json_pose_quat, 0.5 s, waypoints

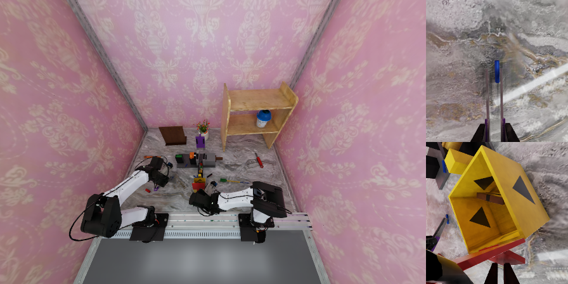R 136 32 64, 53 40 -74, -39 -66 -64, 7. L 218 263 51, 18 -9 -98, -47 -88 -1, 19. Camera -111 -54 898, 62 0 -79, 0 -100 0
{"right": {"position": [0.136, 0.032, 0.064], "rotation": [0.294, -0.888, 0.288, -0.205], "gripper": 0.007}, "left": {"position": [0.218, 0.263, 0.051], "rotation": [0.020, 0.966, -0.240, 0.098], "gripper": 0.019}}

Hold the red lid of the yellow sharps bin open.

{"right": {"position": [0.136, 0.033, 0.064], "rotation": [0.293, -0.889, 0.287, -0.203], "gripper": 0.006}, "left": {"position": [0.217, 0.260, 0.049], "rotation": [0.026, 0.965, -0.244, 0.094]}}
